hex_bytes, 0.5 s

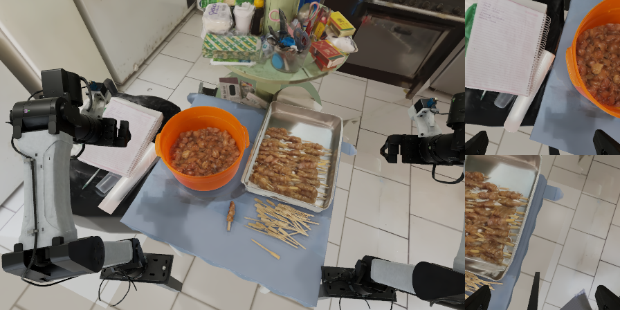R 441 542 353, 2 87 49, 100 0 -5, 95. L -322 546 404, 0 88 48, 100 3 -6, 95. Camera 853, 1 85 53, 100 -1 0

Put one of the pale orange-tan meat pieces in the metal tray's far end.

81A5968B0924867611000800800800800800800000
